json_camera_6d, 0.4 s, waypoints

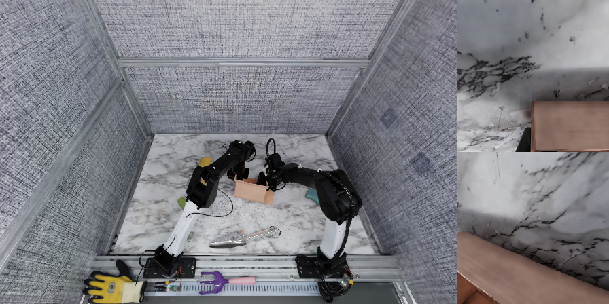R 148 180 973, -49 44 76, 85 45 28, 0. L 49 155 982, 0 69 73, 97 17 -16, 9. Camera 881, 0 -64 -77
{"right": {"position": [0.148, 0.180, 0.973], "rotation": [0.217, -0.778, 0.589, 0.846, 0.451, 0.284], "gripper": 0.000}, "left": {"position": [0.049, 0.155, 0.982], "rotation": [0.236, -0.706, 0.667, 0.972, 0.170, -0.164], "gripper": 0.009}}

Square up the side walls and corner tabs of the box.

{"right": {"position": [0.168, 0.164, 0.945], "rotation": [0.215, -0.781, 0.587, 0.863, 0.433, 0.259], "gripper": 0.000}, "left": {"position": [0.048, 0.156, 0.982], "rotation": [0.236, -0.706, 0.667, 0.972, 0.170, -0.164], "gripper": 0.008}}
